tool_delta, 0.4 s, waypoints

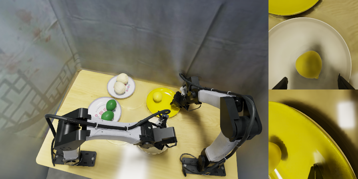R 234 838 444, -45 86 24, 79 51 -35, 0. L 114 774 237, 27 89 36, 83 -3 -55, 70. Camera 855, 1 84 54, 100 -1 0

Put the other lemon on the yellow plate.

R494506505498497501500 L490491556504495502501
